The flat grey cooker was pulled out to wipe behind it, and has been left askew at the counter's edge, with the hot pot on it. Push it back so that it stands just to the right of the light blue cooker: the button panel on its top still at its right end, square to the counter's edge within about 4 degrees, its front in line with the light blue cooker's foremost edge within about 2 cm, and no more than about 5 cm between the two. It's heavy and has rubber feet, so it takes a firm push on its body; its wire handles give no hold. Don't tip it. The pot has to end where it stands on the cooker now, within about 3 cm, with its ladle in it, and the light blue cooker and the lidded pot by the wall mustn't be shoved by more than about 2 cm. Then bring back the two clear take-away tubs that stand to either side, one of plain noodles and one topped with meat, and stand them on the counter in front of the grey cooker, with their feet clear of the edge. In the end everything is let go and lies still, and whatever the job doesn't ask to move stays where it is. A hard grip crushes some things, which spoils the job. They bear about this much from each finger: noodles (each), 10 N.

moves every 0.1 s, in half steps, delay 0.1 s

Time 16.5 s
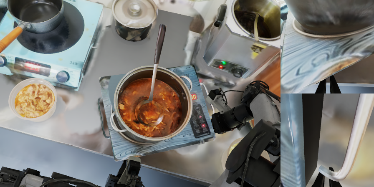C566 R590713312473596495591527531010 L516713284513538591597513480009

R393476438478498535500 L415446586533486534500
R391476438476498535500 L413444588533486534500
R389476438476498535500 L413444588533486534500
R389476438477498537500 L411444591535486536500
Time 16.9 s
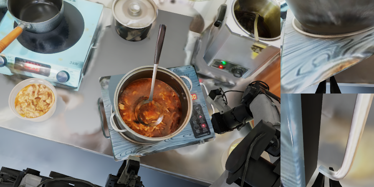C566 R590713312473596496592527530010 L516713284514540591597510480009

R387476438477498537500 L409444591535486538500
R385476437477498537500 L408442593537486537500
R385476437477498537500 L408442593537484537500
R387476438477496537500 L410444593539484537500
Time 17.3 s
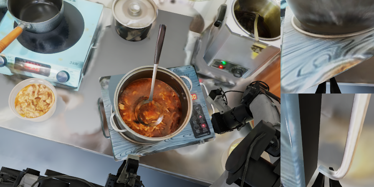C566 R590713312473596496592527528010 L516713284515542590598508480009

R385476439477496539500 L408444593540484539500
R385476437477496539500 L408442595541484537500
R387476438477496539500 L410444593541484537500
R385476439477498539500 L408444595541484537500
R389476438477496539500 L411444593541484537500
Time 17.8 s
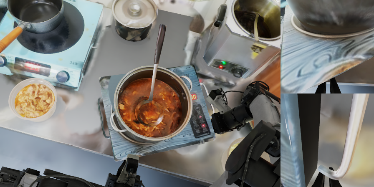C566 R590713312473596496592527528010 L516713284515542589598507480009

R387476438477498539500 L410444595541484537500
R385476439477498539500 L408444595541484535500
R389476438477498539500 L412444595541484535500
R387476438477498541500 L410444595541484535500
R385476439477498541500 L408444597541482535500
R389476438477498541500 L410444595541482535500
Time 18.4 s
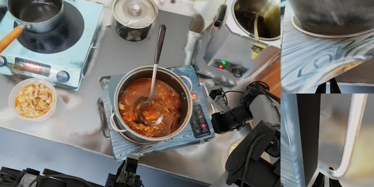C566 R590713312473596496592527527010 L516713284516542589598506480009

R389476438477498541500 L410444597541482535500
R387476438477498541500 L410444597541482535500
R391476438477498541500 L412444595541482535500
R398478443479498537500 L415448592537482533500
R406482446480498535500 L419452588535484532500
R406482446480498535500 L419452588535484532500
R406482446480498535500 L419452588536484531500
R404480446480498535500 L419452588536484531500
R406480446480498535500 L419452588536484531500
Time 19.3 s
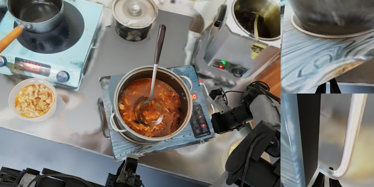C566 R590713312473596497592527527010 L516713284516543589598506480009

R410482445480498535500 L423454587536484531500
R412482447480498535500 L425454585536484531500
R416482447480498533500 L428456582536484531500
R422482446480498533500 L430458582536484531500
R426482447480496533500 L430460580537484533500
R430482447480496531500 L434462577537484533500
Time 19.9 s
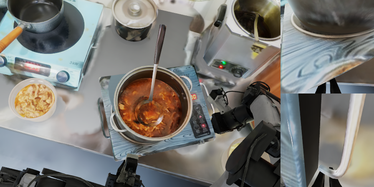C566 R590712312471596498592529526010 L516713284516543589598505480009

R435484448480494529500 L438462577537484533500
R437484450480494529500 L438462577537484533500
R437486452479494527500 L438462577537486533500
R435488452479494527500 L437462575535486532500
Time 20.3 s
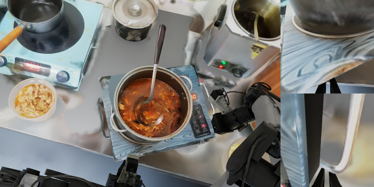C566 R590711311469595497591530527010 L516713284514542590598507482009

R435492454479496525500 L438462577535488532500
R435492454481496525500 L438462577535488532500
R435494452479496525500 L437462575535488532500
R437494452479496525500 L437462575534488530500
R462494469488498516500 L453472559527490523500
R481494482493498509500 L468478547520492517500
R497496492497500504500 L477484537518494512500
R508496501500500500500 L486488528513494508500
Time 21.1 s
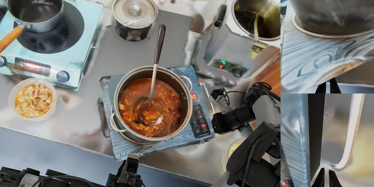C566 R590711312469595498591530527010 L516713284513542590598507482009

R506496503 L486488528513494508500
R510500501500500498500 L493492521509494505500
R510504499500500498500 L496496515506496501500
R510504499 L497498510504496499500
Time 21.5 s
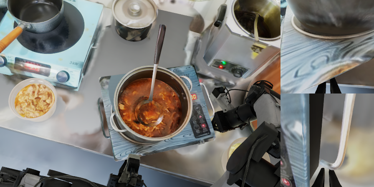C566 R591710313470595500591529528010 L518712284513542590598507483009

R512504500499502496500 L497502506502498498500
R514504502 L498502502
R517506504501502494500 L500504500500500498500
R519506506501502494500 L499504496498500498500
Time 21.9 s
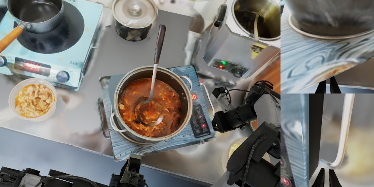C566 R591710313470595500591529529010 L519713284514542590598503483009

R521506507503502494500 L497506494
R521506507503502494500 L494506497
R519506508503502494500 L490504501
R519506508501502494500 L488506502
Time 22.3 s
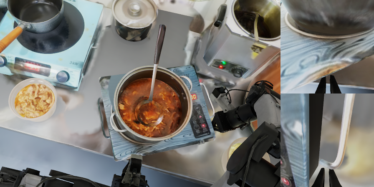C566 R591710313470595500591529529010 L521713284515542589599500483009

R521506507501502494500 L486506502
R519506508501502494500 L486506502
R519504506503504494500 L486504502
R519504504503504494500 L486504502
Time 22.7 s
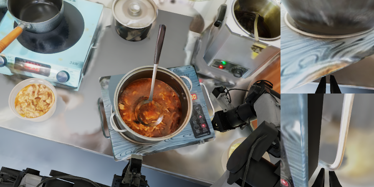C566 R591710313470595499591529529010 L521713284515542589599500483009

R517502504503504494500 L486502502
R514502502501504496500 L486502502
R514502502 L488502502501500506500
R513502504 L488502502501500506500
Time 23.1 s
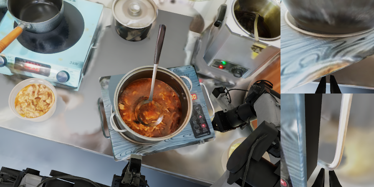C566 R591710313471596499591528529010 L520713284515543589599500484009

R511502505 L490502501
R511502505 L492500501
R511502505 L494500501
R511502505 L494502501
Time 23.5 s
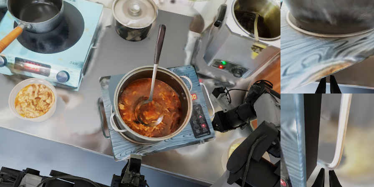C566 R592710313471596498591528529010 L520713284514543589599502484009

R509502505 L496502501
R509500505
R509500505
R509502505
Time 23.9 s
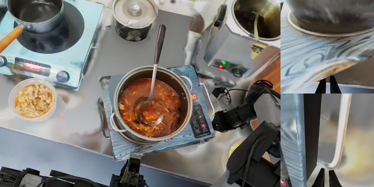C566 R592710313471596498591528529010 L519714284514543589599503484009

R507512489493508491500 L486486500511506509500
R503522473484514486500 L469474498525512519500
R497522474484512488500 L470474504525512519500
R482514470485508494500 L483476512520508511500
R463504463482502504500 L489478524515502506500
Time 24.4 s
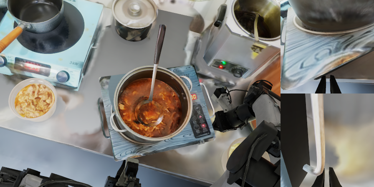C566 R595713314479598499595521522010 L515713283515538591597512479009

R450498456482498513500 L491476525515500506500
R428490445477494521500 L482470535520498511500
R409486436472492530500 L476464544522496517500
R411486437474492530500 L475464542522498517500
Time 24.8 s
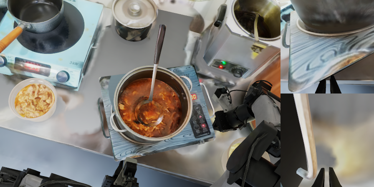C566 R595714314479598500596520521010 L514712283515537592597514479009

R398482429470492534500 L468460551527496523500
R391478422467492537500 L461456558530496526500
R388476420465492537500 L460452560532496528500
R386472420465490537500 L458450562532496530500
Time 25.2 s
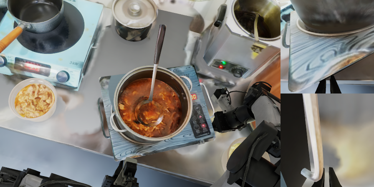C566 R593714313474597500595525519010 L514712283515537592597514479009

R387470424465490537500 L454446567535494532500
R385470425464488535500 L453444569537494533500
R385470427466488535500 L451444569537494533500
R385470427466486535500 L447442574537494535500
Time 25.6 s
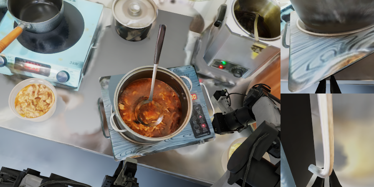C566 R591714311470595498594530517010 L514712283515537592597515479009

R385468427464486535500 L444440576539494537500
R386464429466486533500 L440438579542494539500
R390466430466486531500 L440438579542494539500
R392468434467486529500 L440438579542494539500
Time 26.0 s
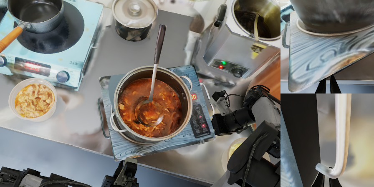C566 R589713310467594497593533516010 L514712283515537592597515479009

R394468431467486529500 L440438579542494539500
R394468431467486529500 L440438579542494539500
R394468431467486529500 L440438579542494539500
R394468433468484531500 L440438579542494539500
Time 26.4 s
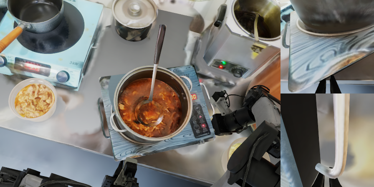C566 R589714310467594497593533515010 L514712283515537592597515479009

R398466433468484531500 L440438579542494539500
R396464433468484531500 L440438579542494539500
R396464433468484531500 L440438579542494539500
R398464433467486529500 L440438579542494539500
R398464433467486529500 L440438579542494539500
R398464433468484531500 L440438579542494539500
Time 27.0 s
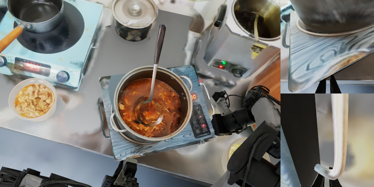C566 R589714310467594498593533515010 L514712283515537592597515479009

R398464431468484531500 L440438579542494539500
R398464431468484531500 L440438579542494539500
R398464431468484531500 L440438579542494539500
R398464431466484531500 L440438579542494539500
R398464431466484531500 L440438579542494539500
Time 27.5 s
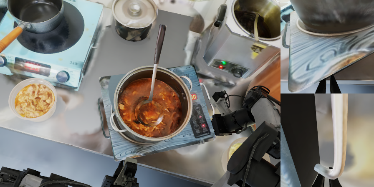C566 R589714310468595498593532515010 L514712283515537592597515479009

R398464431466484531500 L440438579542494539500
R398464431466484531500 L440438579542494539500
R394464433466484531500 L444434578543496537500
R392464434466482531500 L446428578545496536500
R388464434466480531500 L448424580547498536500
R386464434466480531500 L450420579547498536500
R382464435466480531500 L452416579549498536500
R381464437466478533500 L454412579551500536500
R378466436466480535500 L454412579551500534500
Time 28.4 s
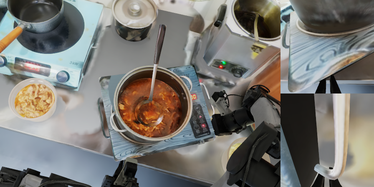C566 R590714310470595497594530516010 L514712283515537592596515478009

R378464436466480535500 L454414579551500534500
R378464436467482537500 L454414579551498534500
R378464436467482537500 L454414579551498534500
R378464436467482537500 L454414579551498534500
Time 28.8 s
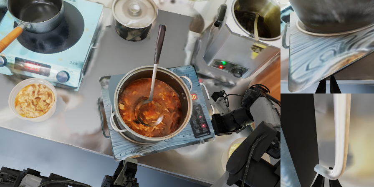C566 R590714310471596497594529516010 L513712284515537592596516478009

R378464436467482537500 L454414579551498534500
R378464436467482537500 L454414579551498534500
R378464436467482537500 L454412579551498534500
R378464436467482537500 L454414579551498534500
R378464436467482537500 L454414579551498534500
R378464436467482537500 L454414579551498534500
R378464436467482537500 L454414579551498534500
R374462436469482538500 L454412579553498533500
R374462436469482538500 L454412579553498533500
R374462436469480538500 L454412579553498533500
R374462436467480539500 L454412579553500533500
R374462436467482539500 L454412579551500534500
R374462436467482539500 L454412579553498533500
R374462436467482539500 L454412579553498533500
R376462436467480539500 L456412579551498534500
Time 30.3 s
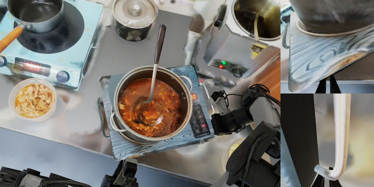C566 R590714310471596497594529516010 L513712284515536592596516478009

R376462436469480538500 L456412579551498534500
R376462436467482539500 L456412579551498534500
R376462436467482539500 L456412579551498534500
R376462436467480539500 L456412579551498534500
R376462436467480539500 L456412579551498534500
R376462436467480539500 L456412579551498534500
R500500500500500500500 L500500500500500500500
hold
R494500499 L499496504
R480496487493496505500 L493498507
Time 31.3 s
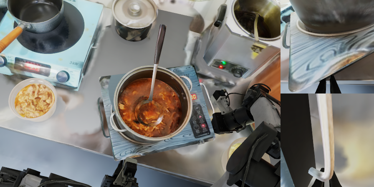C566 R592714313474596502595526516010 L513712284515536592596516478009

R469496480487494508500 L493498507
R465494476487492508500 L493498507
R465494476487492508500 L493498507
R469494476487492510500 L493496505507502505500
R473492475487492512500 L490494503513504506500
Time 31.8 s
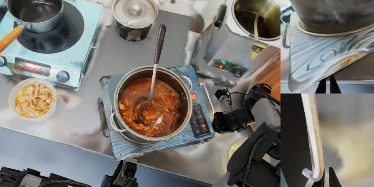C566 R592714313474596503595526516010 L513712284515536592596516478009

R477490477489494512500 L488492502517508510500
R485490482491494511500 L488490500520510511500
R492490487495494511500 L490486499520510511500
R497490490497494510500 L494484497519512510500
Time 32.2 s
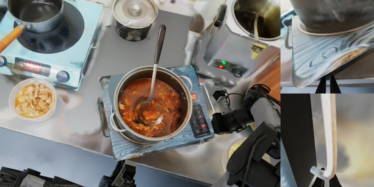C566 R590714311470595500594529517010 L512712283517531594595521476009

R497490494497494508500 L498484498515508506500
R499492494497494506500 L498486500511506505500
R499494494497496506500 L502488502506504503500
R501496492497496504500 L502490500506504501500
